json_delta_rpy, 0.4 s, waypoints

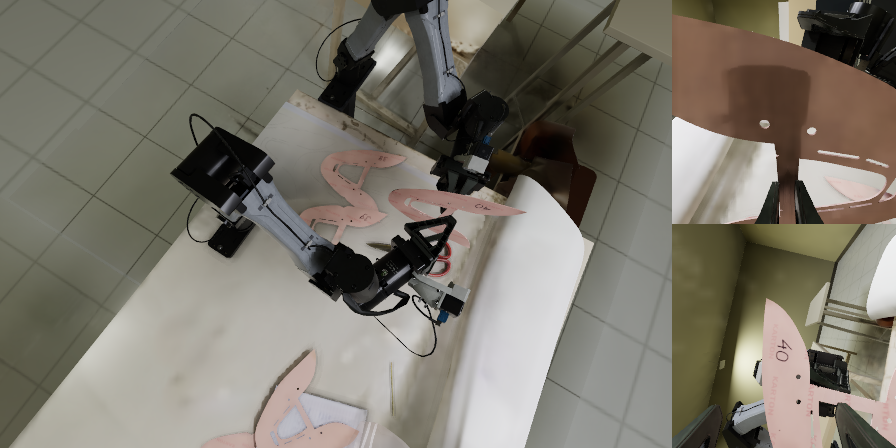R 414 -132 265, 38 92 9, 16 3 -99, 80. L 409 -59 201, 16 -99 -1, -99 -16 5, 13. Camera 342 -362 787, -16 26 -95, 85 53 0

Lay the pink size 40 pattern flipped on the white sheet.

{"right": {"position": {"x": 32.1, "y": 63.2, "z": 0.2}, "rotation": {"roll": -5.5, "pitch": -1.3, "yaw": -0.6}, "grip": 0.88}, "left": {"grip": 0.06}}
